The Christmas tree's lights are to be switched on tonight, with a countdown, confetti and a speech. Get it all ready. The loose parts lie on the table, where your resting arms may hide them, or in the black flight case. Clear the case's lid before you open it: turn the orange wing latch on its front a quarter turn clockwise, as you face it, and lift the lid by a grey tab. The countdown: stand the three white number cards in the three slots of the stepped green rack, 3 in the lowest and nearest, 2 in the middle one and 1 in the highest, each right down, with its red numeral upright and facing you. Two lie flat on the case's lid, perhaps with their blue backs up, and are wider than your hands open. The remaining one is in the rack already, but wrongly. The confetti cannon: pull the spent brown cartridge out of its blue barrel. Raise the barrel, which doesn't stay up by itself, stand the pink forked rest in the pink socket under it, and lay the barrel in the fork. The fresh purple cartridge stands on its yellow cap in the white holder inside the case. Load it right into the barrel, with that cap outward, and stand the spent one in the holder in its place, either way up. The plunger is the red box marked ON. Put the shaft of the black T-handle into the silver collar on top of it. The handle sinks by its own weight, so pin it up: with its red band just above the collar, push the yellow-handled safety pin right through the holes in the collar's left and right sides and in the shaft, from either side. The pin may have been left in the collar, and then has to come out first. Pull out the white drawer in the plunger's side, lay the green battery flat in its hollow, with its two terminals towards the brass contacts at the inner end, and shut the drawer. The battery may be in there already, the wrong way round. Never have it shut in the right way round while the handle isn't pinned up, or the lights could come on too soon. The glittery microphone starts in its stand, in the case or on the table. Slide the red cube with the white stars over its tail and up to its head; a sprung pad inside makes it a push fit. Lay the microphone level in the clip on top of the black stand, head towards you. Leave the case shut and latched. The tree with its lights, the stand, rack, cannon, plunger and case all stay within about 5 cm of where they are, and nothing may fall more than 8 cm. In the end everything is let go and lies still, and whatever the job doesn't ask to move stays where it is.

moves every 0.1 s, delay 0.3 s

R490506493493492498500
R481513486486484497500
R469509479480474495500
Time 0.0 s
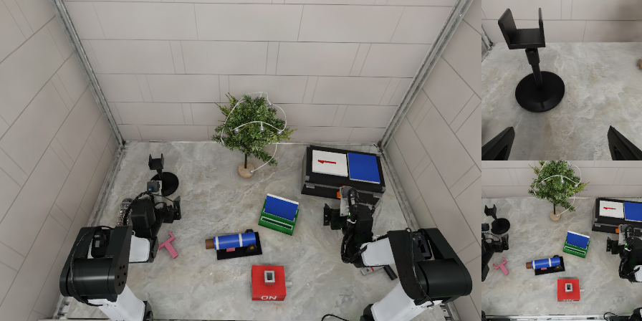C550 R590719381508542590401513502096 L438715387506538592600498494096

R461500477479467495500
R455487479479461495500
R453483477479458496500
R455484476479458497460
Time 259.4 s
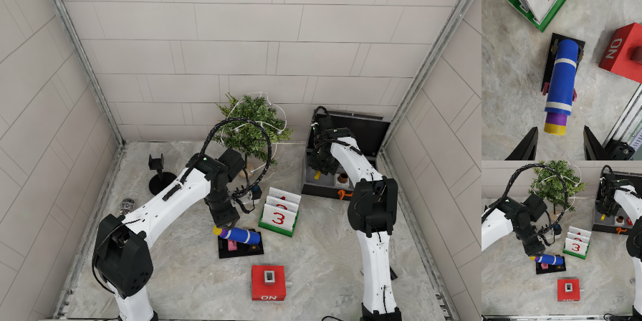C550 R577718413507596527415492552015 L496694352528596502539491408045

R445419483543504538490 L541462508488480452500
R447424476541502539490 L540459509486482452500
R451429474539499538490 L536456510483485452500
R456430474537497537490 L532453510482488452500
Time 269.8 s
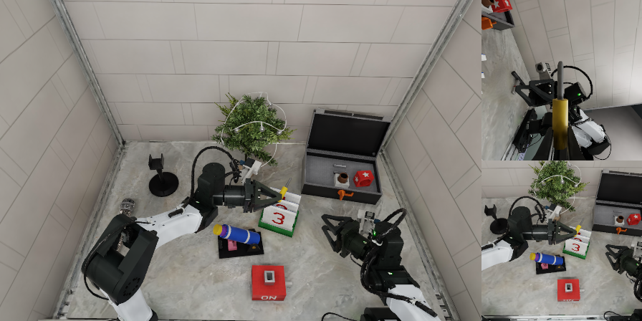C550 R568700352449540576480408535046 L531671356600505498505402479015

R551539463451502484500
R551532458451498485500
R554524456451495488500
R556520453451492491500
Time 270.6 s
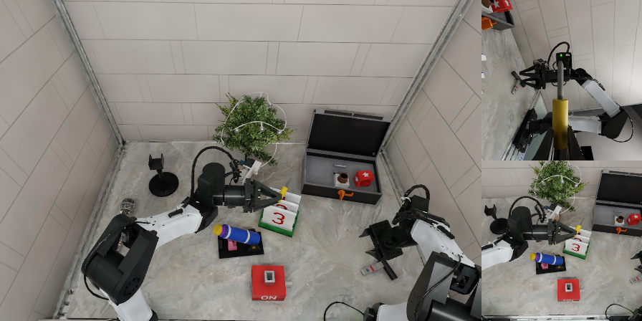C550 R605721343473594518472474592046 L531671356600505498505402479015

R506503476485496503500
R499498481489497503500
R497495484491498503500
R496495486492498503500
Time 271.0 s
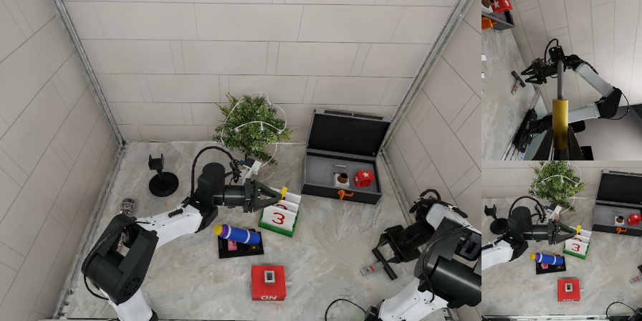C550 R615726337472596499469492595046 L531671356600505498505402479015

R496495487492499503500
R496495487492499503500
R495496488493499503500
R495497489494500503500
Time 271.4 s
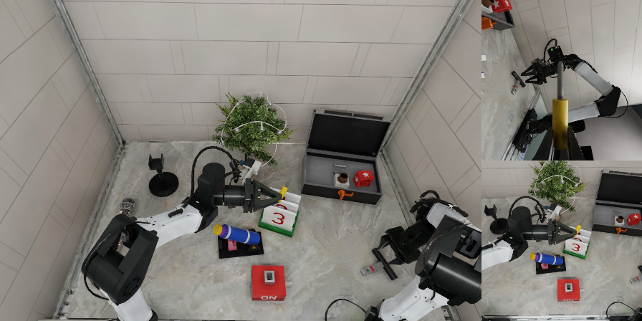C550 R615725336473596497467494594046 L531671356600505498505402479015

R495498491496500503500
R497499495497500502500
R499500498
hold
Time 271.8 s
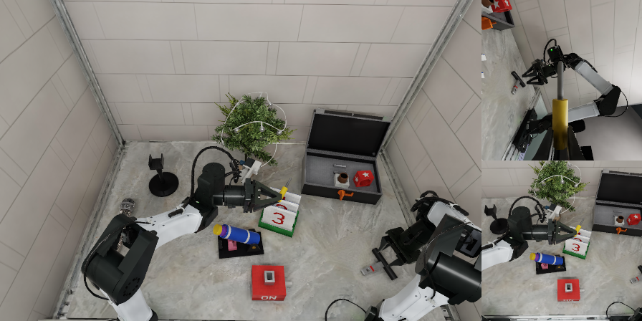C550 R615725333471595492467498594046 L531671356600505498505402479015

hold
hold
hold
R498507502502501500500
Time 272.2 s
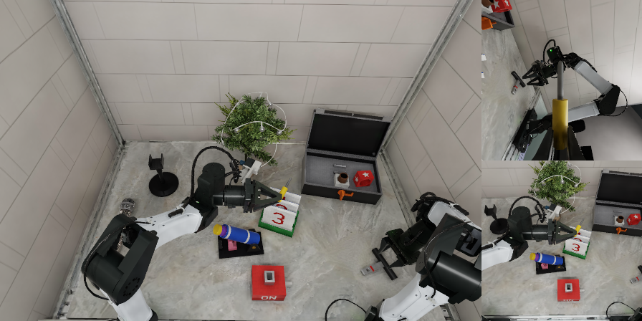C550 R614724333469595490467499594046 L531671356600505498505402479015

R496515503
R493522501
R490526498
R490523498
R492518500501501500500
R493514502
R494512502
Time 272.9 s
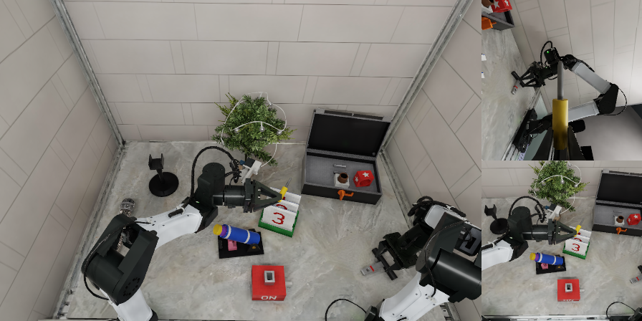C550 R613730331469595490467500594046 L531671356600505498505402479015

R492512500
R492512499500500501500
R492510499
R493507500
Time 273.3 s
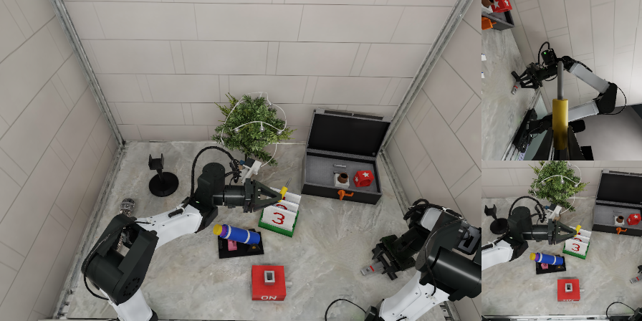C550 R612733331470595491467499594046 L531671356600505498505402479015

R494505500
R494505500
R494505499
R494504499
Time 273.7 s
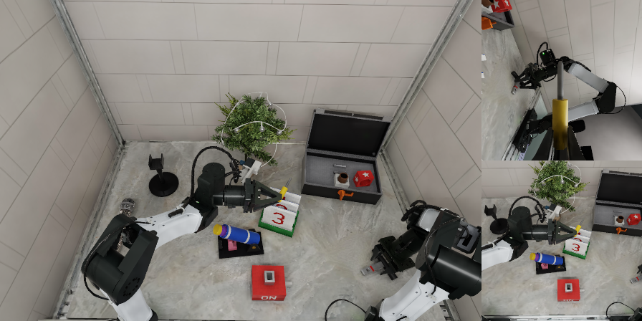C550 R612734331470595490467499594046 L531671356600505498505402479015

R495503499
R497502501
R499501501
hold
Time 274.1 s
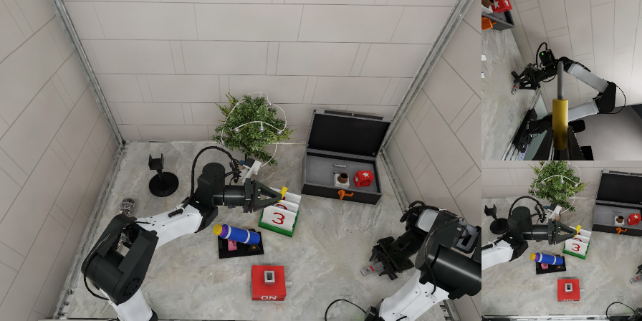C550 R611735331470595490467500594046 L531671356600505498505402479015

hold
hold
hold
R500500500499500500460
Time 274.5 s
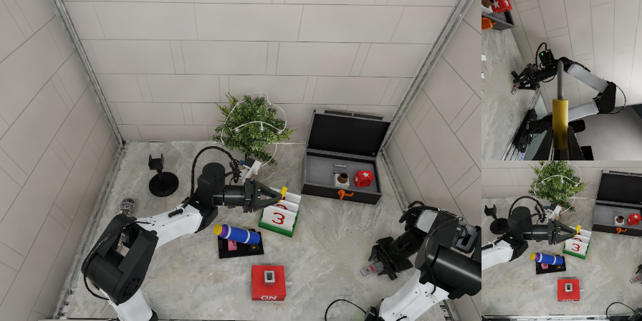C550 R610735331469595491467499594046 L531671356600505498505402479015

R500500500499500500460
R500500500499500500481
R500500500500500500489
R500500500500500500489
R500500500500500500489
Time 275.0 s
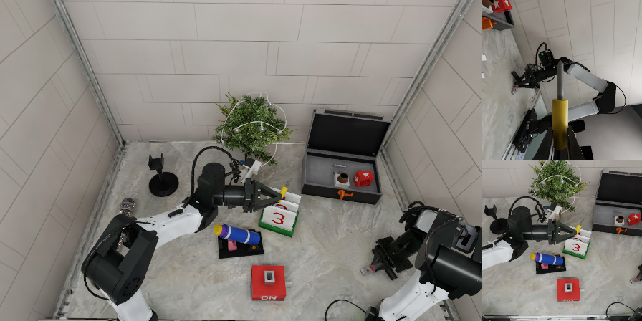C550 R610735331469595491467499595018 L531671356600505498505402479015

R498494497498500501490 L493509497504494507490
R497488495497500502490 L486518494507488514490
R496478496 L472527481514484523490
R497469498500499502490 L463534472520482530490
R486463505508491502490 L460541465524485535490
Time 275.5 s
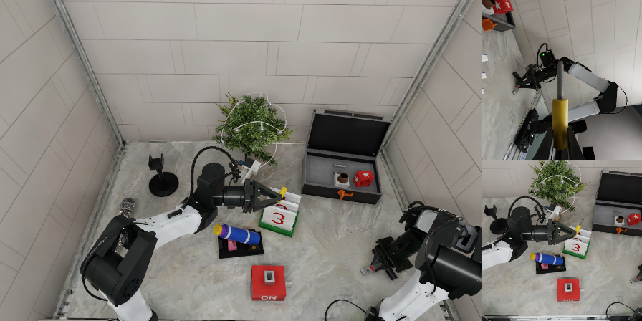C550 R610735331469594490467500595018 L529672356600509502509403476015

R473459508516484503490 L459545465526487537490
R457463510524474505490 L461547469527491538490
R447470509528468507490 L461547471527493539490
R443479504529465509490 L463543475529496539490
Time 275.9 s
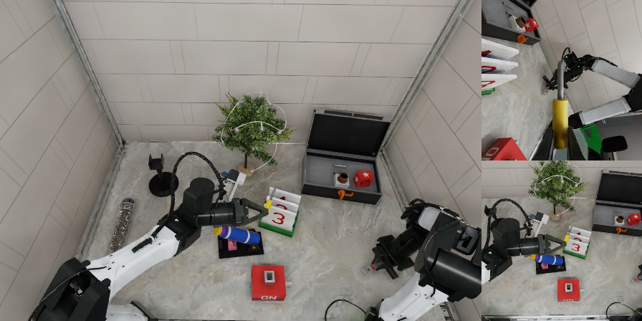C550 R607728332468594491462496592018 L518675344594527523535418455015

R445483506531464509490 L464538477531498539490
R449484509533464509490 L467535482532500538490
R451483511535464508490 L469533485533502537490
R452482512536464509490 L472532490534503537490
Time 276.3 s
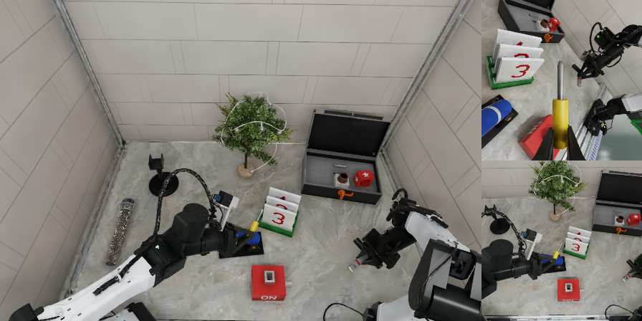C550 R590721332463593502435473571018 L508682333582543537556451433015

R453481512537464509490 L474530493534504536490
R453480512537464510490 L478529496534504536490
R453478511538464510490 L480528498535505535490
R453475510538464511490 L483528500535505535490
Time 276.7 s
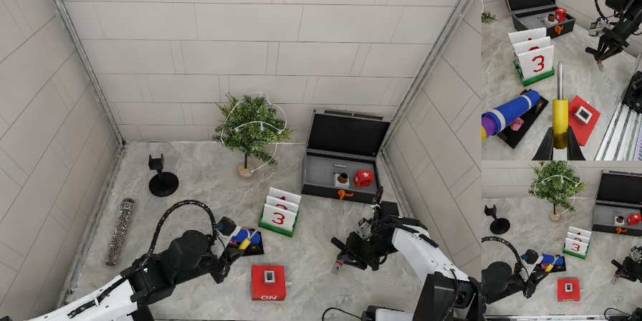C550 R575718331454588512418453533018 L502688326572550548558495419015

R454473509539464512490 L484527502535505534490
R454470508540465513490 L487524504536505532490
R453468506540465513490 L490521504536506530490
R453465503541465514490 L493521504535505528490
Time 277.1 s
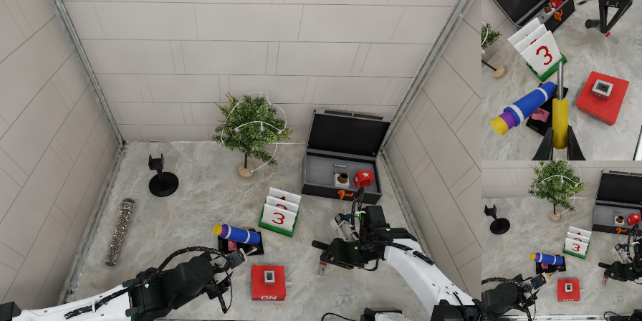C550 R561715330442580517418444488018 L498696322562552558542540419015

R452462502542465515490 L495519503533505525490
R453461498542465516490 L497520503528504521490
R453459495543465517490 L498519503523502516490
R455458491543466518490 L501513503515500509490
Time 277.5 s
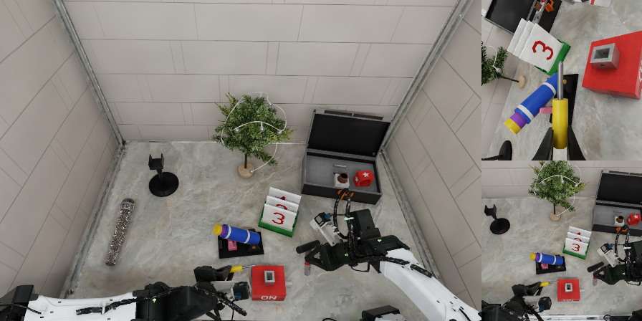C550 R548710328430569517435447446018 L497705320556547568517574435015

R456457488543467519490 L504507503509499504490
R459457485542469520490 L505501503505498500490
R461458483541471521490 L505502503503498499490
R467465485536476520490 L503504502
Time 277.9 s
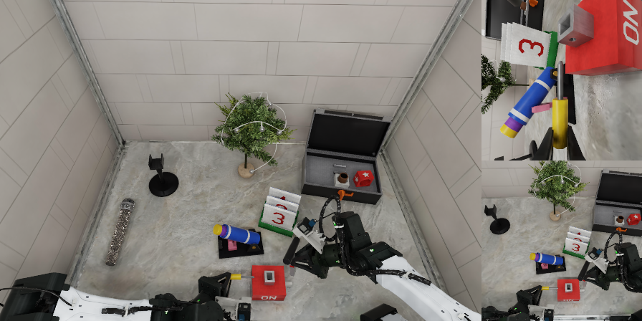C550 R536704324418557510464464414018 L496713320552544573500586449015

R473470487531480518490 L503505502
R481479494523486515490 L503505502
R487486498517491512490 L503505502
R492491501513494510490 L502506501
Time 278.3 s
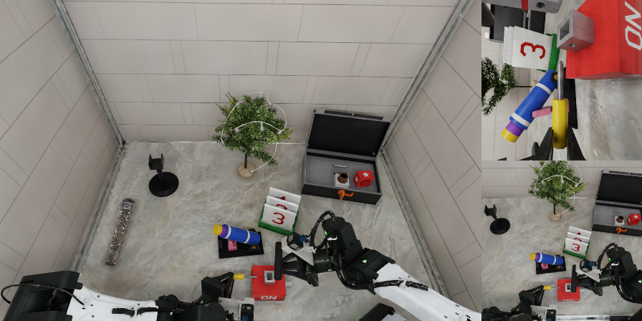C550 R526700317411545501491485401018 L498713320553542574501587451015

R494493501510496508490 L502506501
R494490502510496508490 L501506501
R495490502508497507490 L501507502
R496491502508497507490 L501506502500498501490
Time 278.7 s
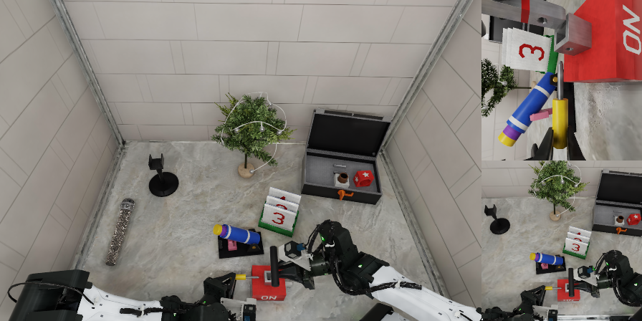C550 R524702316409542499497492400018 L499714320553541574501587451015

R497493501507498506490 L502506502
R497495501506498505490 L502504501
R498497501505498504490 L504503501
R498497501505499504490 L505501501
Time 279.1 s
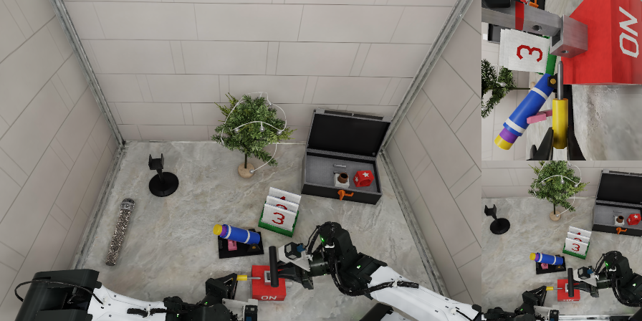C550 R524702316408540499498494400018 L500716320553542574501587451015

R499497501505499503490 L507500502500498501490
R500497501504499503490 L507499502
R500497501504500502490 L506497502
R500497501504500502490 L504498501
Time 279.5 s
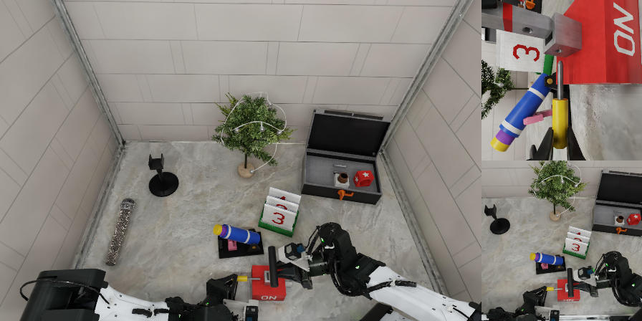C550 R523702316408538499499496400018 L500717320552543574499587451015

R500497501504500502490 L503498501
R500497501504500502490 L503498501
R500497501503500502490 L503498502
R500497501 L502499501
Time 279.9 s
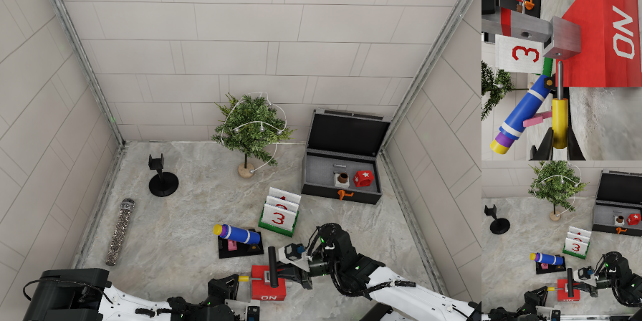C550 R523702316407538499500496400018 L501717320552543574499587451015

R500497501
R500497501
R499497501
R499497502
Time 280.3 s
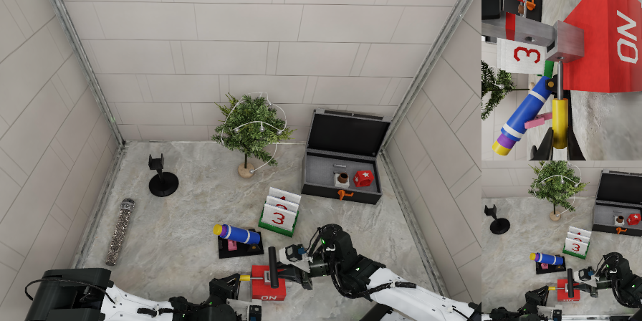C550 R523702316407537499500498400018 L502717320551542575500587451015

R499497502
R499498502
R499497502
R499498501
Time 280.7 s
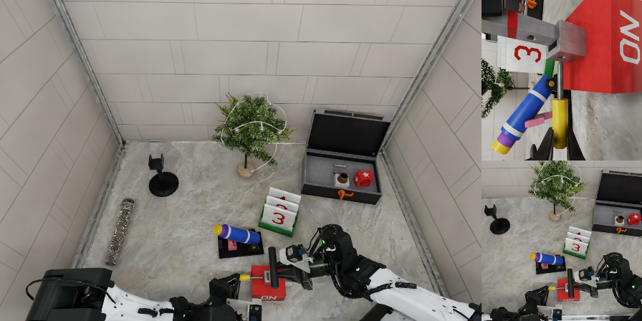C550 R523702316407537499500498400018 L502717320551542575501587451015

R499498501
R499498501
R499498501
R499498500
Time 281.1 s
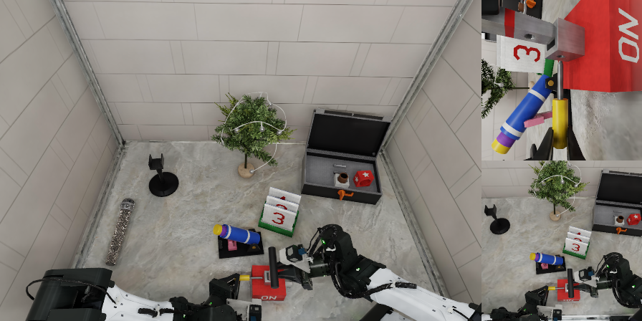C550 R523702316407537500500498400018 L502717320551542575500587451015

hold
hold
hold
R499498502
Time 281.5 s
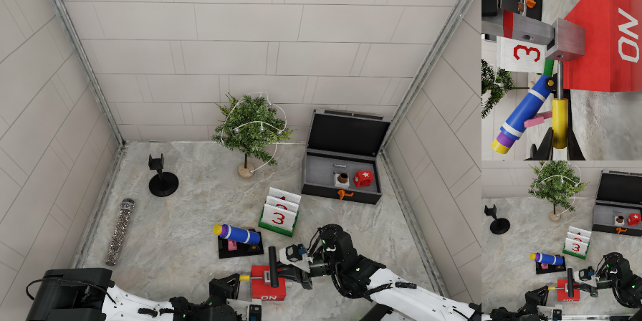C550 R523702316407537500500499400018 L502717320551542575500587451015

R499498504
R499498504
R499497503
R498496502
R498495502
R498495502
R499495503
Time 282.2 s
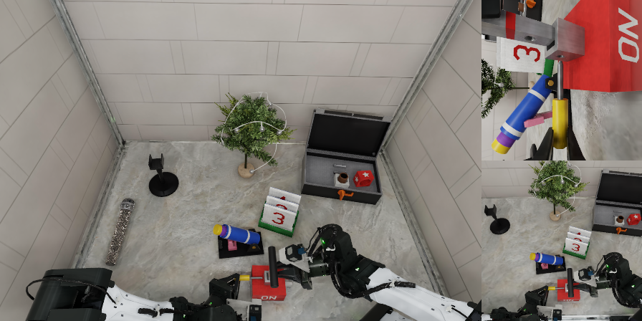C550 R523702317407537500499499400018 L502717320551542575500587451015

R499496502
R499497501
hold
hold
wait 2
